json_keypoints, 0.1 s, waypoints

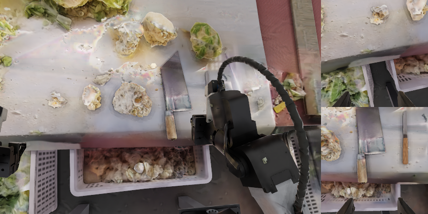R 295 -163 215, 42 0 -91, 1 -100 0, 53. L 251 313 194, 39 -8 -92, -17 -99 1, 57. Camera 201 39 771, 23 -16 -96, -5 -99 15
{"right": {"points": [244.8, -163.6, 323.7, 294.8, -126.6, 214.8, 295.3, -199.8, 214.7]}, "left": {"points": [204.1, 322.2, 303.7, 244.4, 274.8, 194.1, 257.5, 350.9, 193.2]}}

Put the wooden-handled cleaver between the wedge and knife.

{"right": {"points": [244.4, -165.8, 330.8, 299.5, -128.3, 224.4, 299.6, -202.0, 224.0]}, "left": {"points": [203.6, 321.8, 303.6, 244.2, 274.8, 193.8, 257.7, 350.9, 193.5]}}
